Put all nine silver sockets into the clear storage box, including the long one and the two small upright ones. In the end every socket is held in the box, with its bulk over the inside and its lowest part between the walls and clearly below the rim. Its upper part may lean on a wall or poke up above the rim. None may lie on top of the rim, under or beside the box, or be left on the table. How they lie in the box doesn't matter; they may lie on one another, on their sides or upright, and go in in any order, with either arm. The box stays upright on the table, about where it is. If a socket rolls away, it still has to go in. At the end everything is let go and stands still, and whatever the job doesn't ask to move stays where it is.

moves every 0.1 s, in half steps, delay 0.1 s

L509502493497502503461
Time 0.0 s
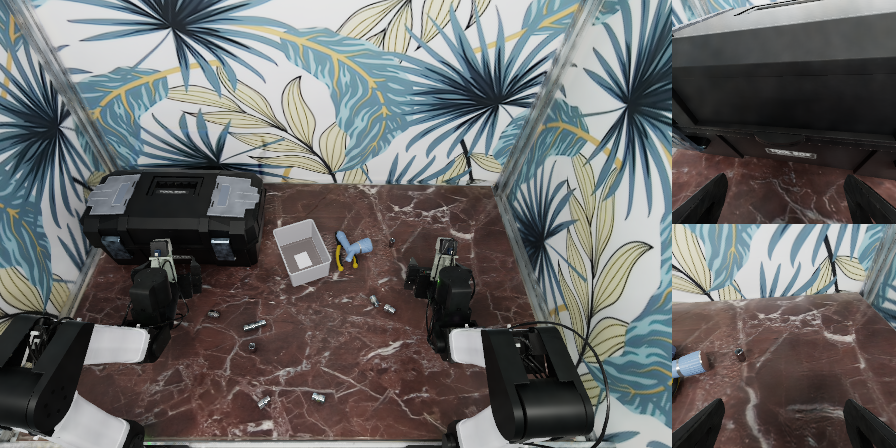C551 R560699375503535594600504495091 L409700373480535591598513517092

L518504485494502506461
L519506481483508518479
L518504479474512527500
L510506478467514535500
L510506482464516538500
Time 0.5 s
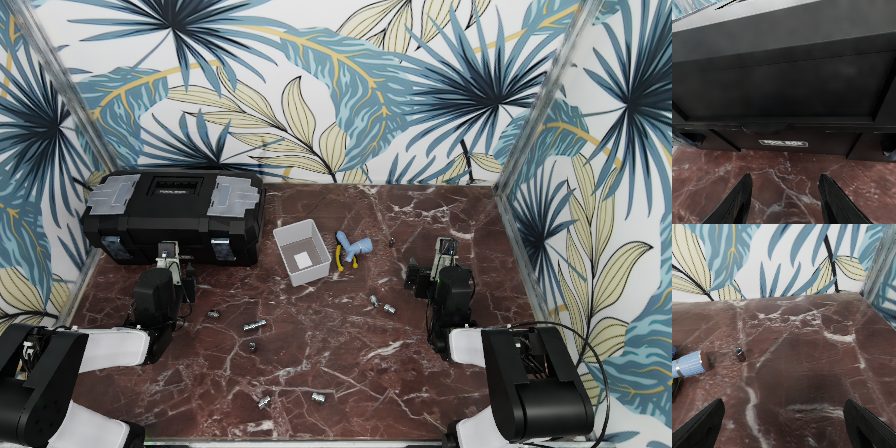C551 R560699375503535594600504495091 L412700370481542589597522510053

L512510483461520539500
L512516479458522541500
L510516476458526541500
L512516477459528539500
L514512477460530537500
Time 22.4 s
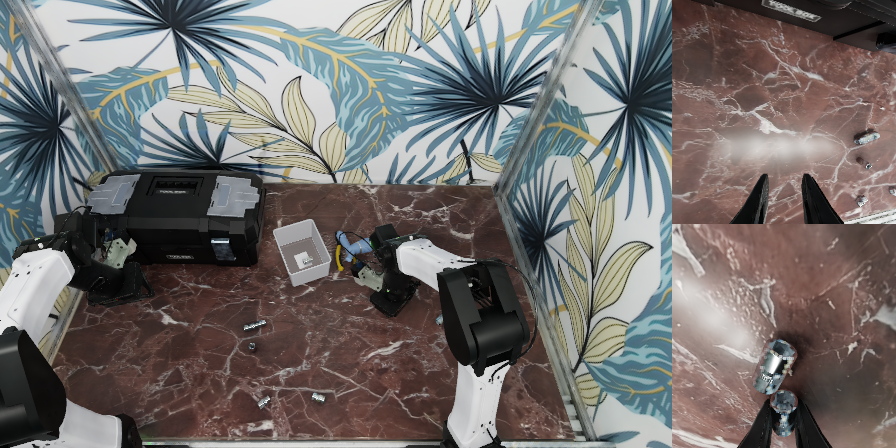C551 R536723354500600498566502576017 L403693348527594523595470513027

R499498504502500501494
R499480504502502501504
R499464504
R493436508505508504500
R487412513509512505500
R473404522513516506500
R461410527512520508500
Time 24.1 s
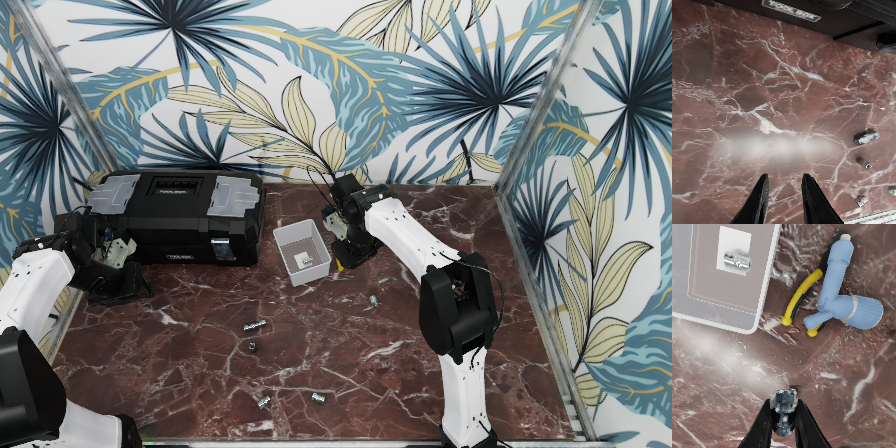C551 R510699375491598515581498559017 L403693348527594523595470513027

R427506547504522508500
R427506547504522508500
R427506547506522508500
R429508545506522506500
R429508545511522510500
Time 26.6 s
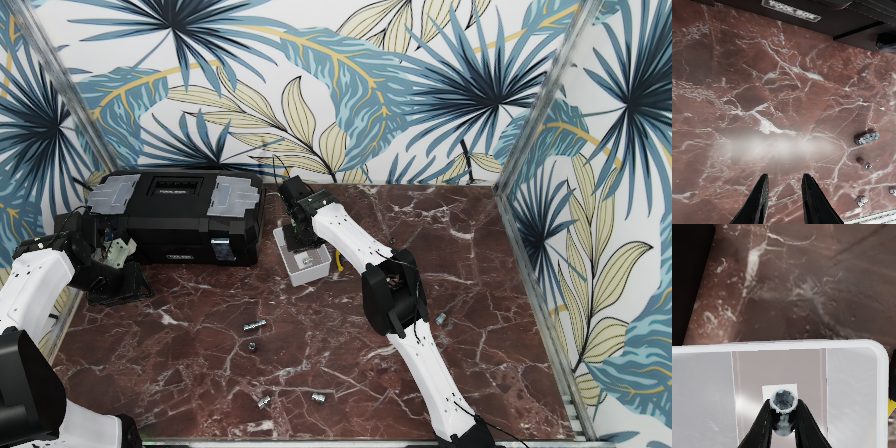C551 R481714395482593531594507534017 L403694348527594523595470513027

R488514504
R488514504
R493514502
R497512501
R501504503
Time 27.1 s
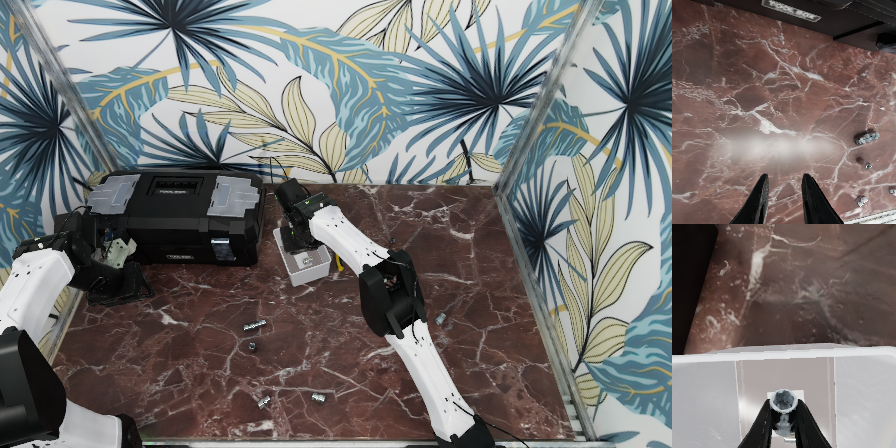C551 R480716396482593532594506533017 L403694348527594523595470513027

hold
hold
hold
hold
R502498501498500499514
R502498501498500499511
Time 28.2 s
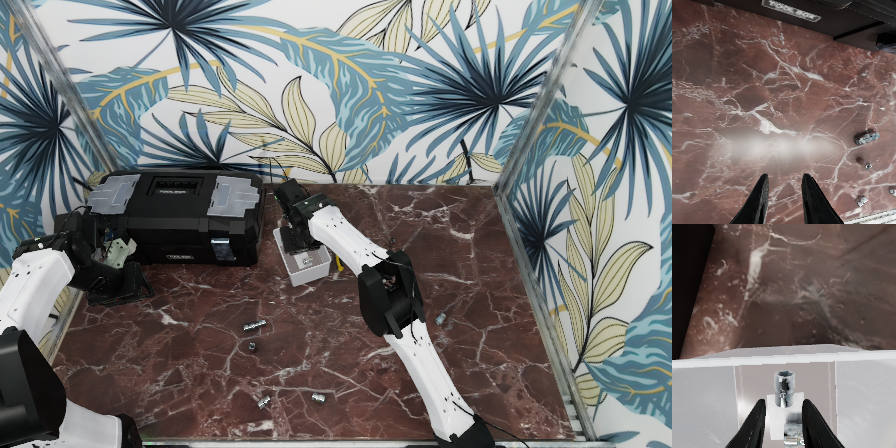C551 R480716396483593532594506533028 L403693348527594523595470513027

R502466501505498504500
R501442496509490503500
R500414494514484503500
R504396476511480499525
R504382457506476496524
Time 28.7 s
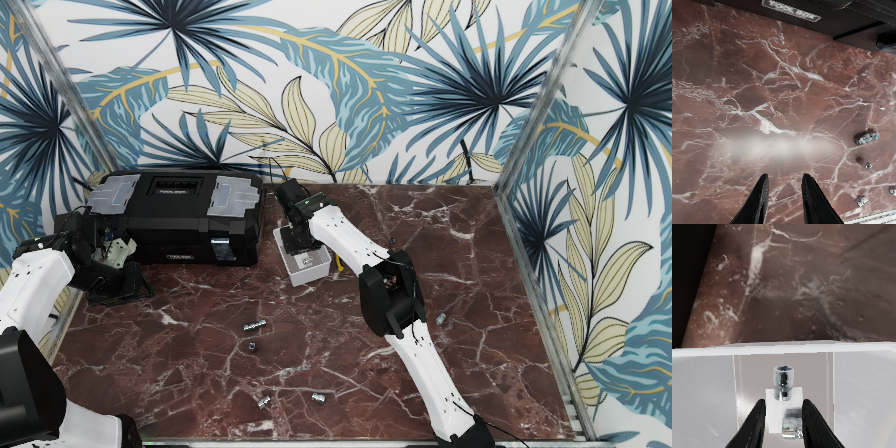C551 R481711395482593533593505537045 L403694348527594523595470513027

R509402431496474488514
R509430412485472482500
R509452400487472483500
R515462395491472484500
R520466395494472487500
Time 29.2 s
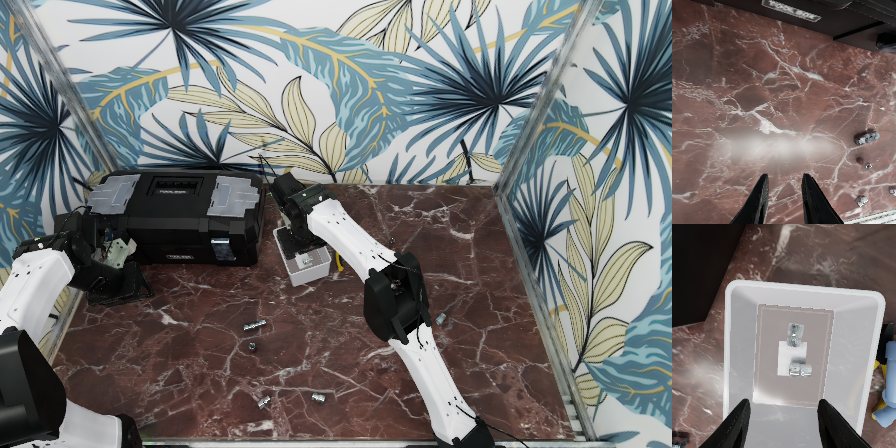C551 R483706381488597522587500548052 L403694348527594523595470513027

R515460408500472494500
R507464418503472497500
R507474418503472497500
R505480419503472497500
R505484417503472497500
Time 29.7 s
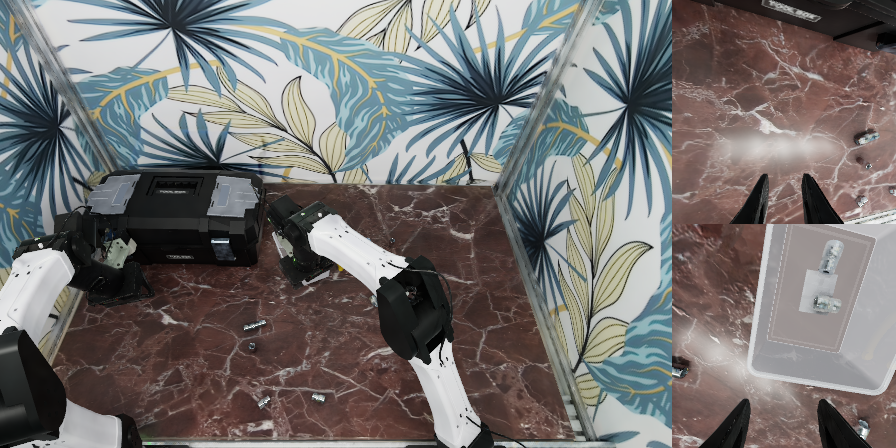C551 R487705360493599514578497562052 L403694348527594523595470513027

R507482420503472499500
R507482418503474499500
R509484419503474499500
R510486417502474501500
R510488415500472500500
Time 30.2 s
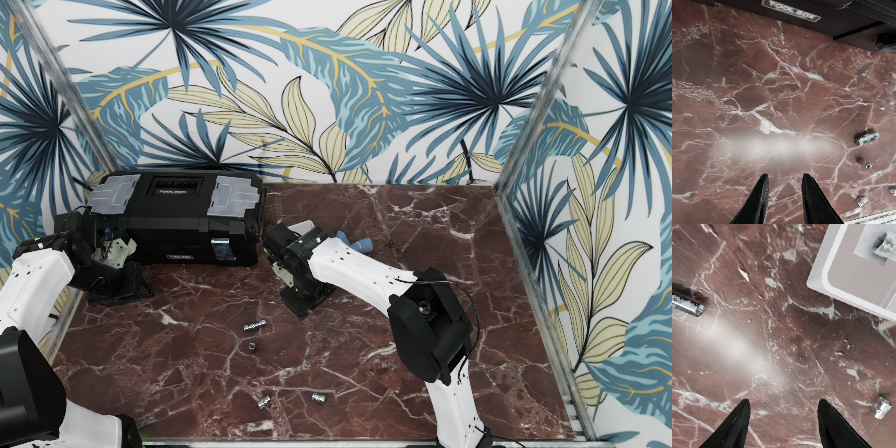C551 R489706343496599510568496573052 L403694348527594523595470513027

R510490415500472500500
R510490415500472500500
R511494413498474499500
R513494413496474499500
R514496412496474501500
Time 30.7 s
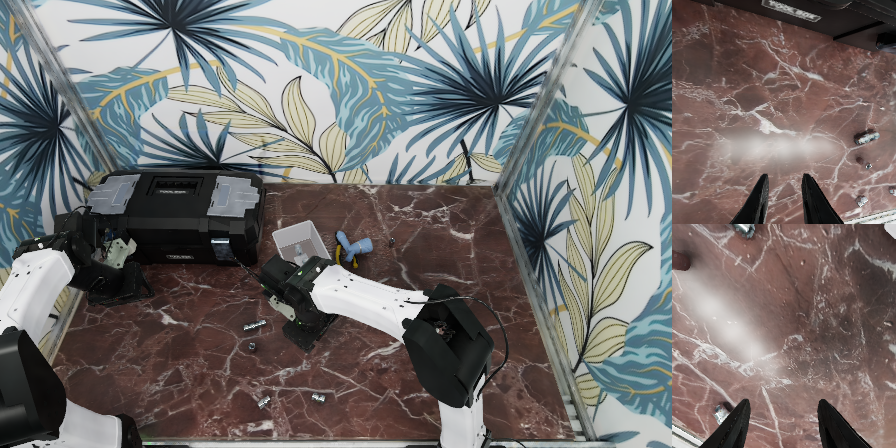C551 R491708328498600506557496582052 L403694348527594523595470513027

R514498410496474501500
R515498408494474500500
R514504410493474502500
R516510412491474501500
R513506437493482502500
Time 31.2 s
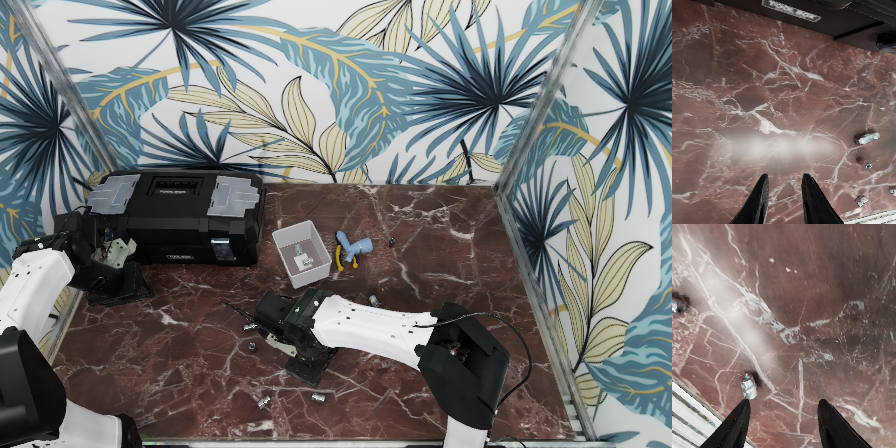C551 R494711311502600502542497591052 L403694348527594523595470513027

R508518452492484504500
R507526462494484504500
R509534461492484504500
R504520470494486504500
R499518478496490505500
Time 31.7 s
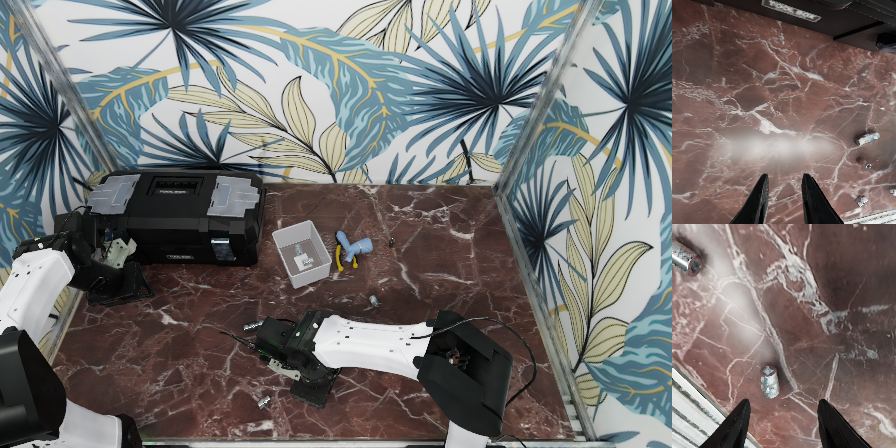C551 R496716306502600500537499593052 L403694348527594523595470513027

R498520487496492505500
R503526484497494503500
R506528483496494501500
R508528484496494501500
R506526483496494501500
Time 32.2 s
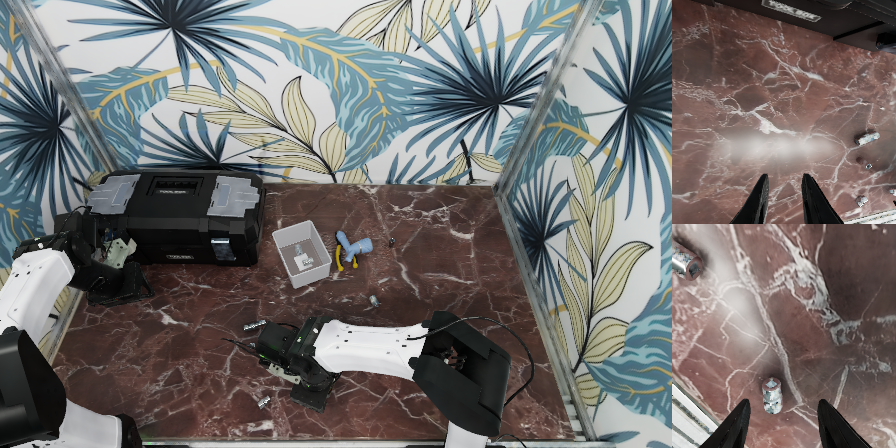C551 R495719306501600501536499593052 L403694348527594523595470513027

R508526484496494501500
R508524484496494501500
R508518484494494500500
R508512484494494500500
R508508484494494500500
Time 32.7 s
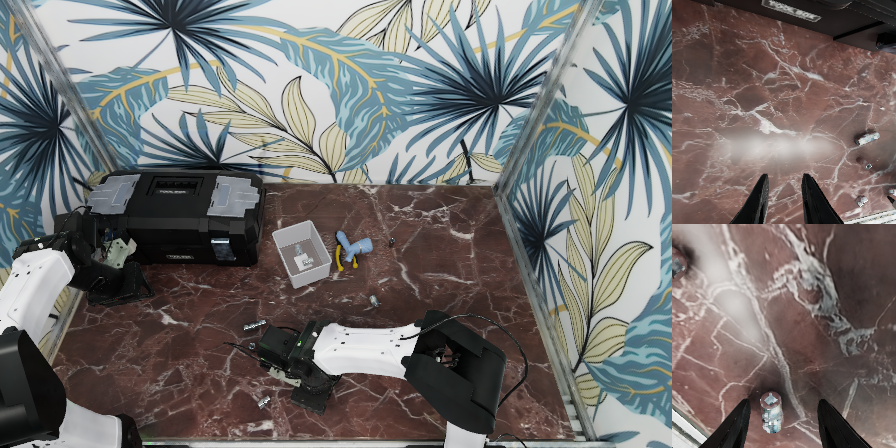C551 R495722306500600501536499593052 L403694348527594523595470513027

R508508484496494499500
R510508484496496499500
R510508484494496498500
R509506486494496498500
R506502489
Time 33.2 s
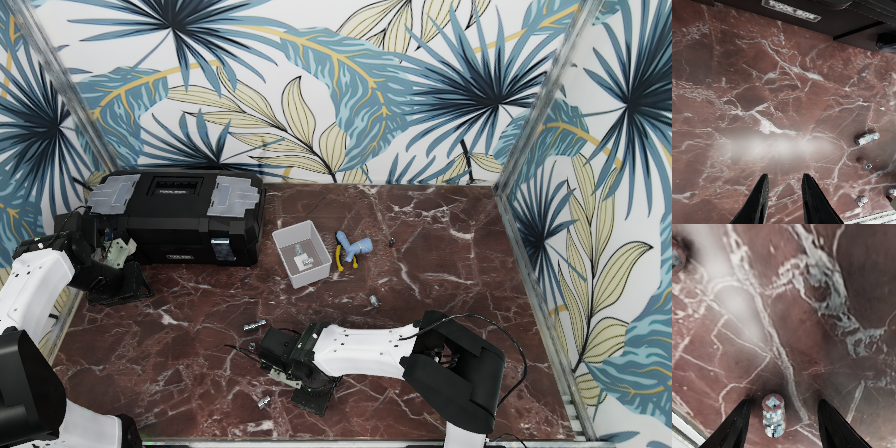C551 R495723305501600500535500594052 L403694348527594523595470513027

R505500493
R504498495
hold
hold
hold
R499498502502500501460
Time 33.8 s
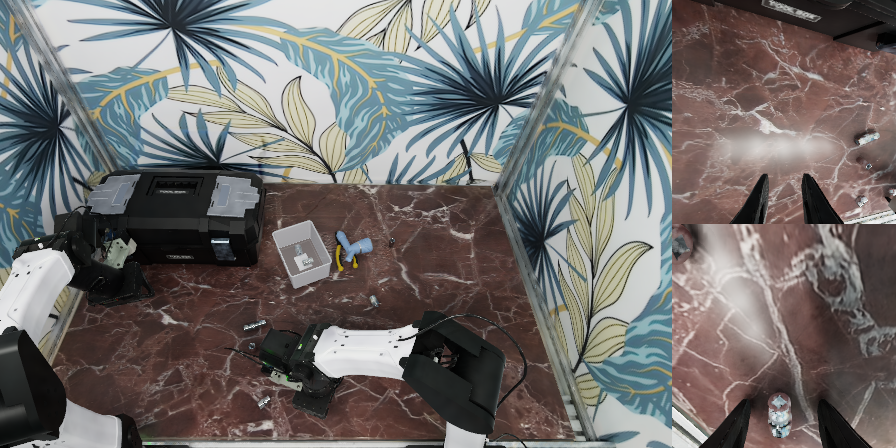C551 R495723304501600498534501594052 L403694348527594523595470513027

R499498502502500501460
R497498501502500501476
R499498502501500503494
R499498502501500503494
R499498502502500501494
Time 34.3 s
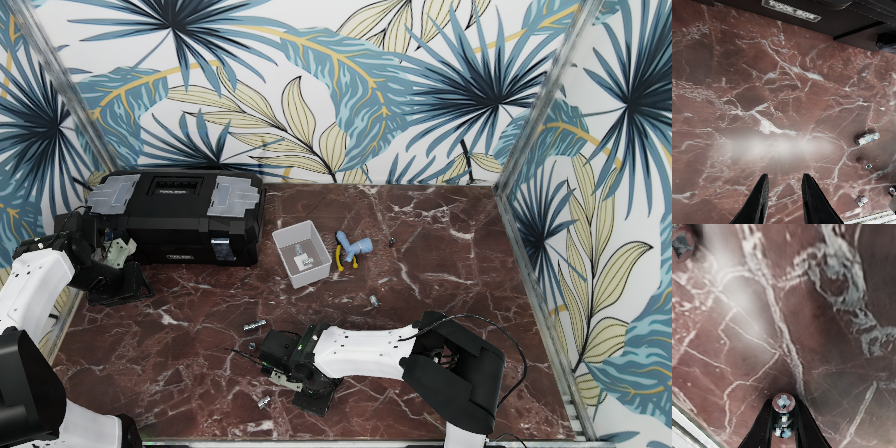C551 R496723304500600498534501594017 L403694348527594523595470513027

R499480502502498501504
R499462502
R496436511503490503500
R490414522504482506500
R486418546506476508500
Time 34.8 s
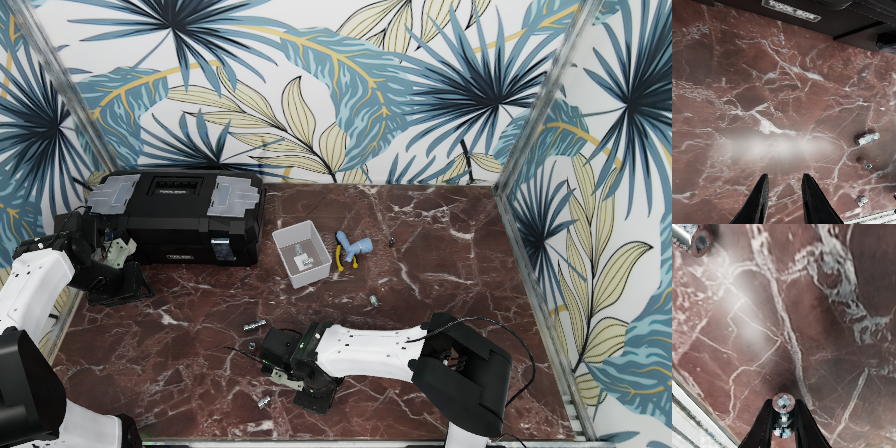C551 R495717304499600499530501595017 L403694348527594523595470513027

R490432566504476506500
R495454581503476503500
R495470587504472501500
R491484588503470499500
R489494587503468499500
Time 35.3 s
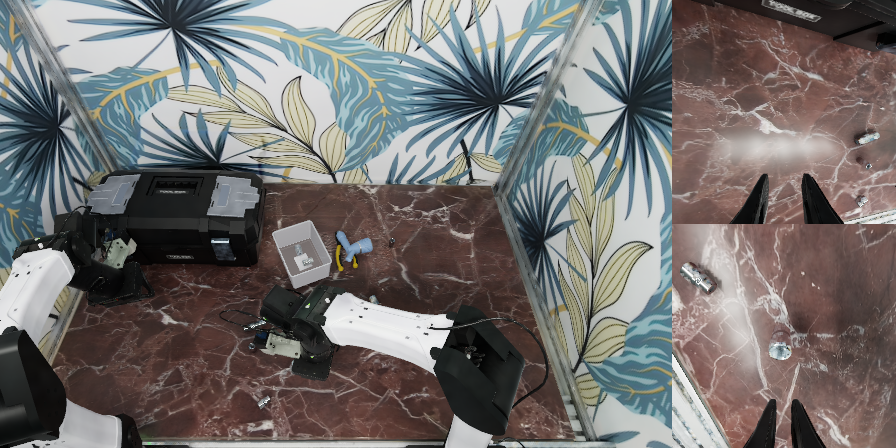C551 R492706321493600503515498599011 L403694348527594523595470513027

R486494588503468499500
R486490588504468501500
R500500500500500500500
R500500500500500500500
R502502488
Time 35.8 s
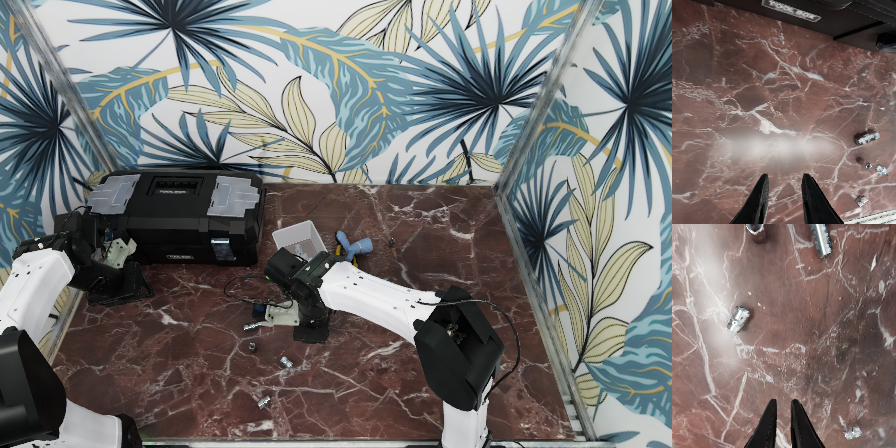C551 R492706329493600504506497600011 L403694348527594523595470513027

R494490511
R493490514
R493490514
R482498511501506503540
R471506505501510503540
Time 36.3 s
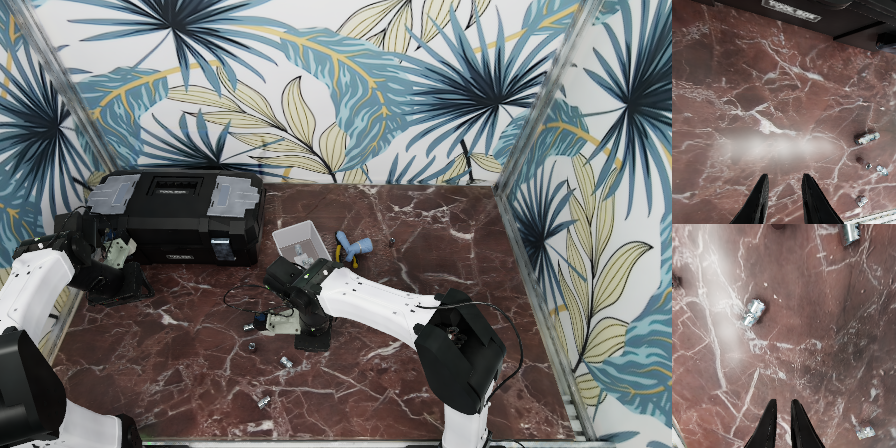C551 R491705329493600504506496600039 L403694348527594523595470513027

R463514498497524501524
R456528487495536496500
R451530483493544495500
R451526483491550495500
R457526485492554493500
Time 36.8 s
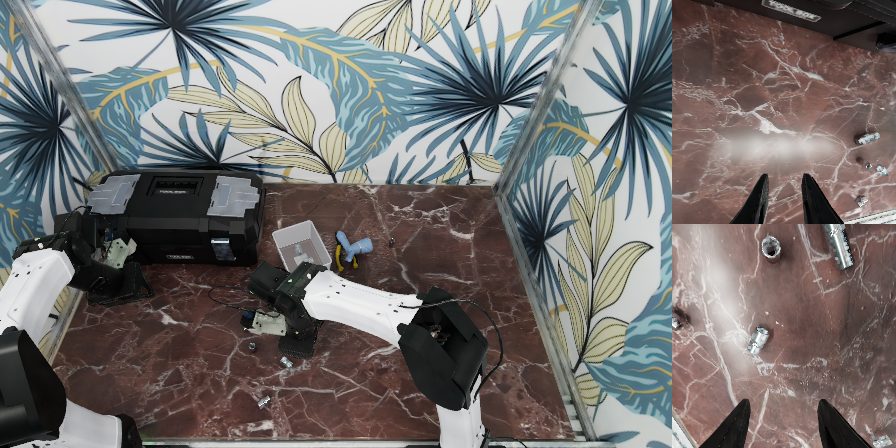C551 R483708326493600503521499598052 L403694348527594523595470513027

R461528484493556491500
R471540486493552491500
R479548486493546491500
R490542492494536492500
R492538497496524494500
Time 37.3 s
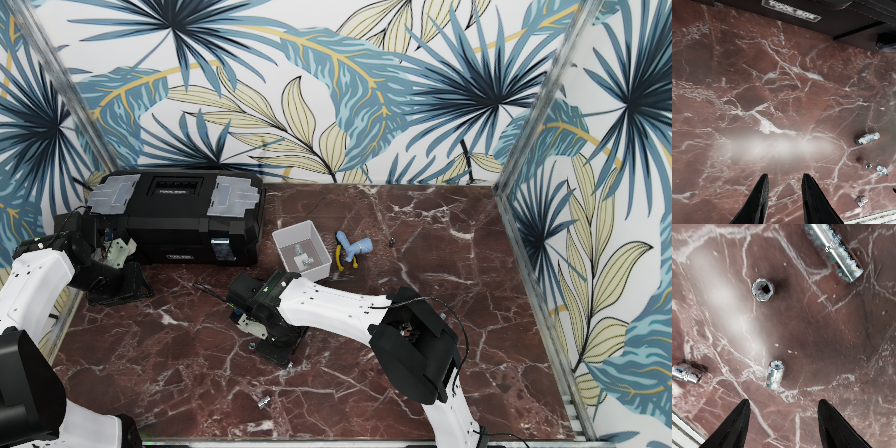C551 R477714324497600500546501589052 L403694348527594523595470513027

R492534499499514497500
R491532501501510498500
R494536500501506498500
R497540497499504496500
R501544496498504495500
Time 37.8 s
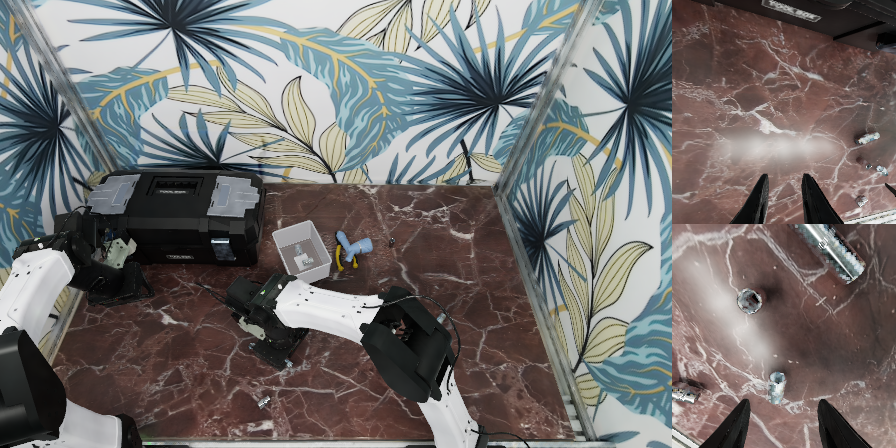C551 R476716324496600501551501586052 L403694348527594523595470513027

R501546496498504495500
R504540495498504495500
R504532495498504495500
R503526497498502495500
R503526497498502495500
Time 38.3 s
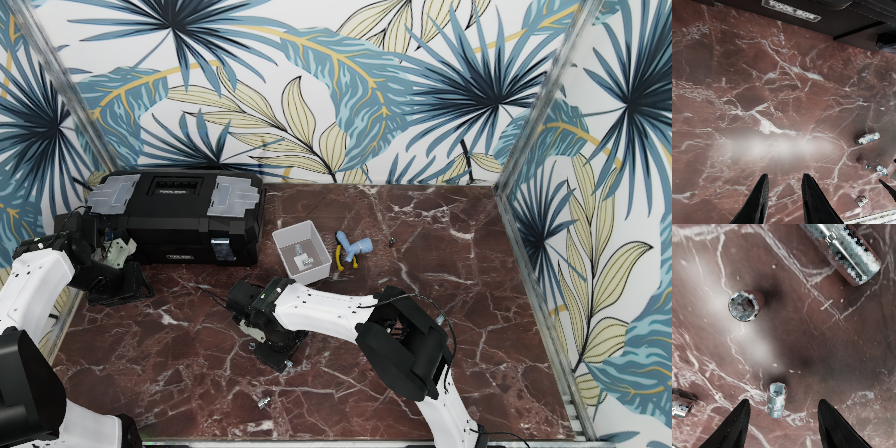C551 R476718324496600501551501586052 L403694348527594523595470513027

R504526495498502495500
R504524495498502495500
R506522496498502495500
R503512497
R501506498
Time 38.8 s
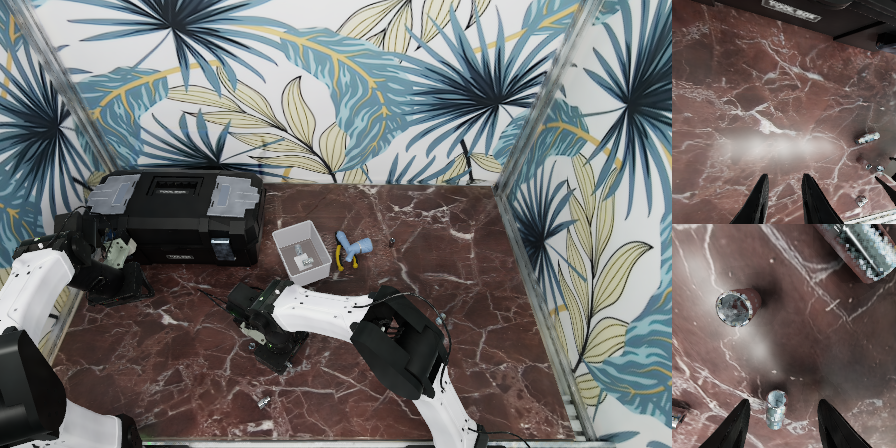C551 R476722324499600499552501586052 L403694348527594523595470513027

hold
hold
hold
R502502494501502498500
R504504489501506498500
R505506485499508497500
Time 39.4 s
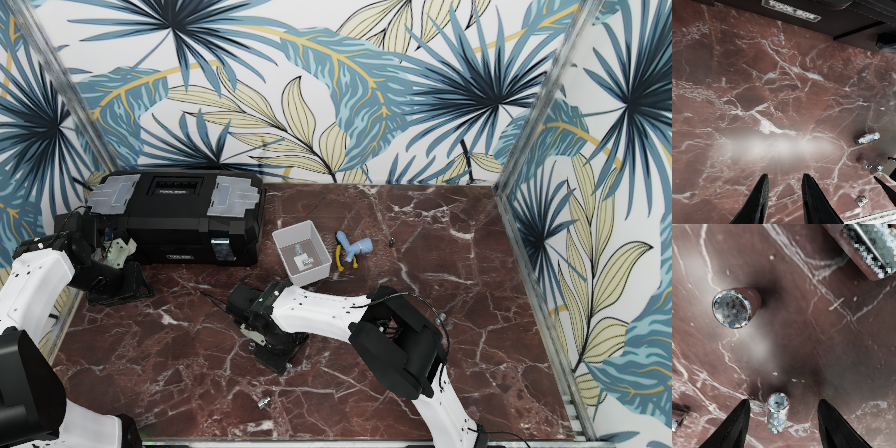C551 R476722322499600499553501585052 L403694348527594523595470513027

R506506487499508497500
R503500497
hold
hold
hold
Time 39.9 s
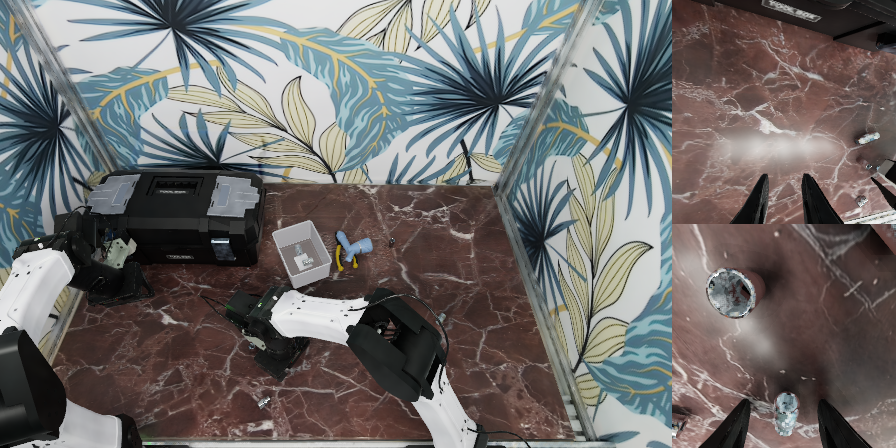C551 R477723321500600498555501583052 L403694348527594523595470513027

hold
hold
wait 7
R500496500502500501460
R500496500502500501460
R499496502502500501476
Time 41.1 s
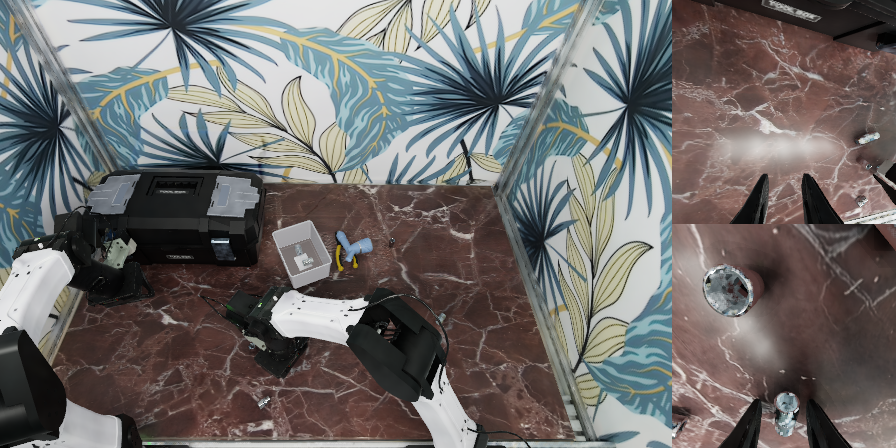C551 R477723321501600499555500583016 L403694348527594523595470513027

R498496499500500500494
R498496499500500500494
R498496499500500500495
R496480501501496503505
R496462501501494503500
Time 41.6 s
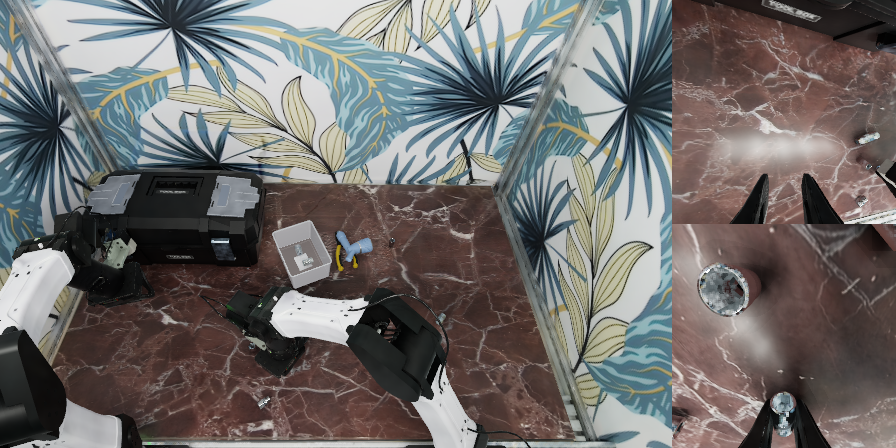C551 R477723321501600499555500583016 L403694348527594523595470513027

R495436509502484505500
R494412517504472508500
R494410540507464511500
R503420558506460508500
R511442573505458504500
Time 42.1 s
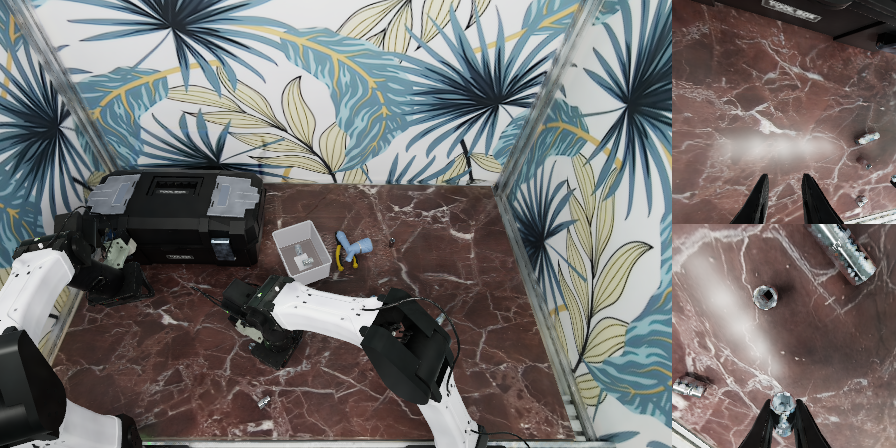C551 R475710327495600502542500591016 L403694348527594523595470513027

R516458582506456502500
R512470580504454501500
R511482578504452499500
R509492579503452499500
R509498579503452499500
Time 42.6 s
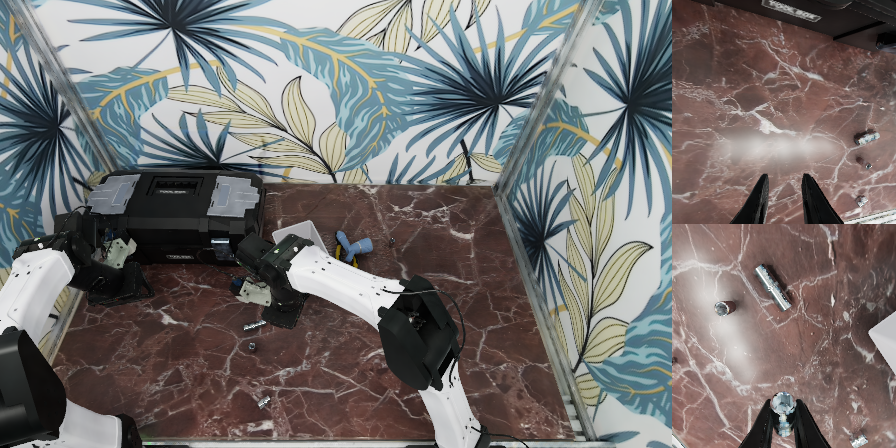C551 R478701344490599507522495598016 L403694348527594523595470513027

R509498579503452499500
R507498579503452499500
R505500576502452501500
R505504576500452500500
R506510574500452500500
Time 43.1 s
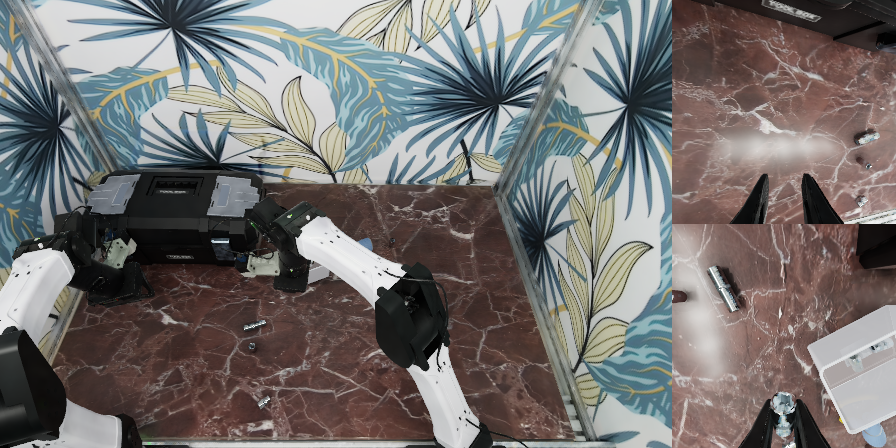C551 R479697362486598511498489599016 L403694348527594523595470513027

R505514576501452498500
R507518572506452502500
R507522572513452506500
R507532570516452508500
R500540580522454510500
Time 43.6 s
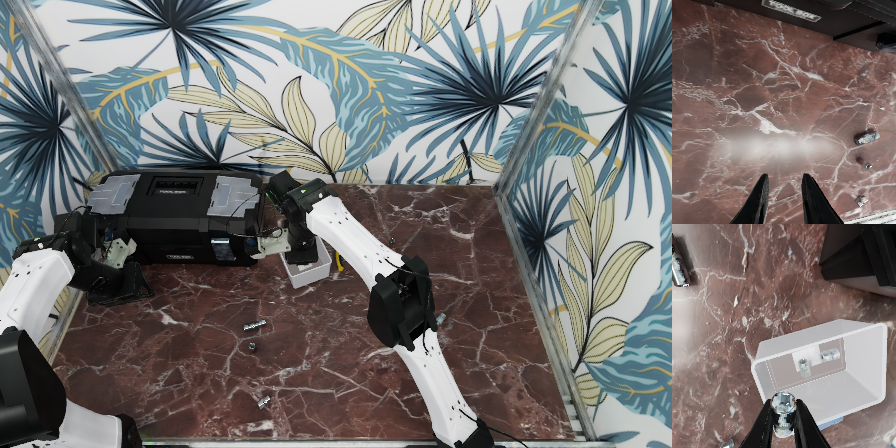C551 R481697376482597515478481596016 L403694348527594523595470513027

R492538559516464508500
R487558542509466503500
R485570531504468501500
R486582523499468497500
R491570514496476499500
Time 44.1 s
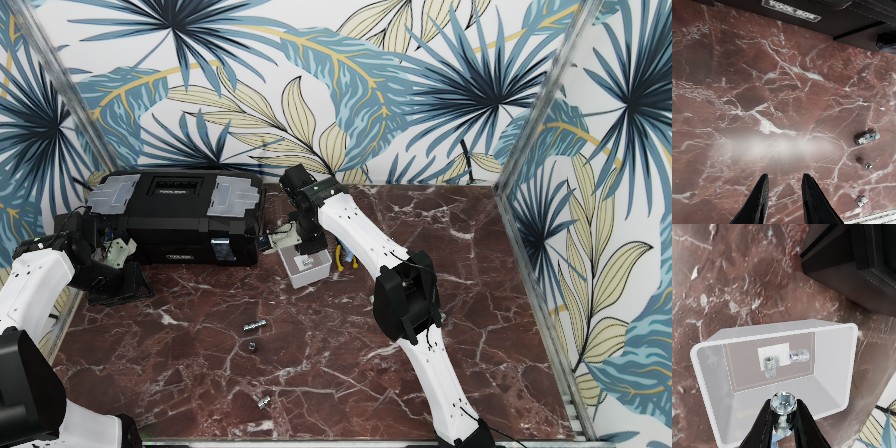C551 R482702385477595520461472588016 L403694348527594523595470513027

R493562508494480498500
R494550506496484501500
R494550506494484500500
R496554505494486500500
R496554505492488497500
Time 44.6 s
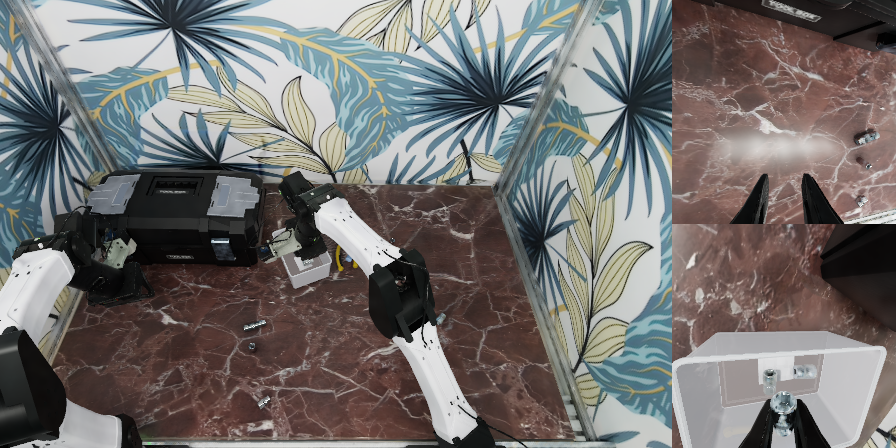C551 R481709385478596516453475585016 L403694348527594523595470513027

R496546505494488500500
R496544505494488500500
R497540503494490500500
R496534505496492501500
R496528505495494502500
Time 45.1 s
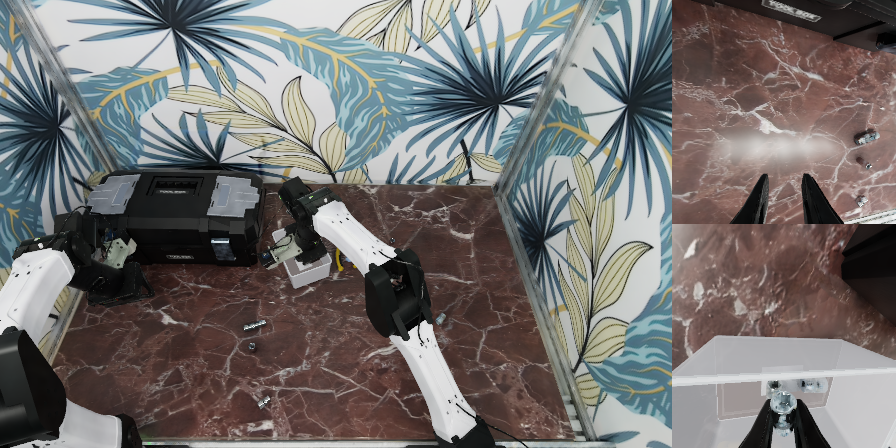C551 R481713385479597514449477583016 L403694348527594523595470513027

R496524505497494503500
R496522505497496503500
R496522505497496503500
R496524505495496502500
R499522504
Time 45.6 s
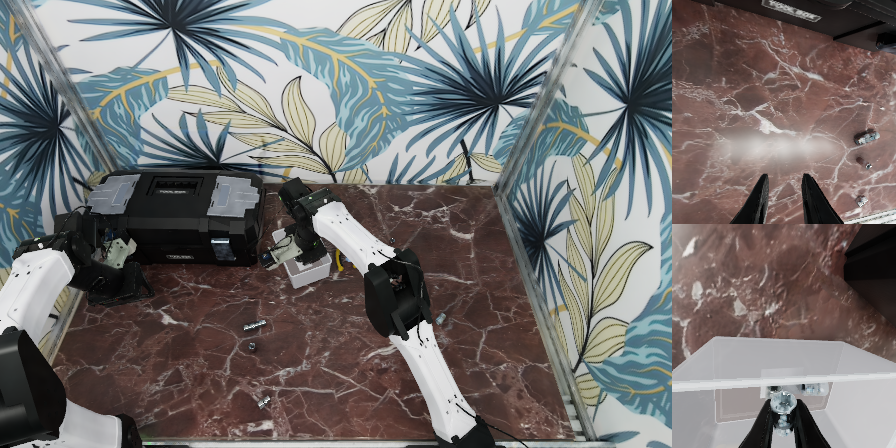C551 R481713385478597514449477582016 L403694348527594523595470513027

R499518502
R501506498
R498496499
R498494499
R498494499
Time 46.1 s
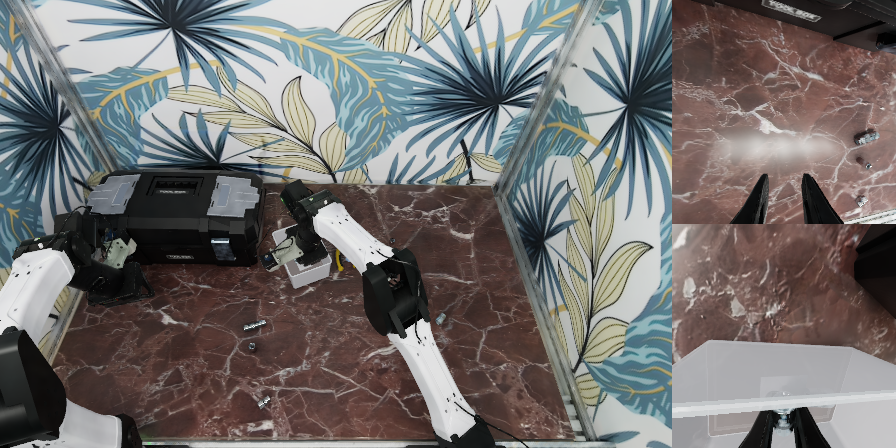C551 R481716386477597512448477582016 L403694348527594523595470513027

hold
hold
hold
hold
hold
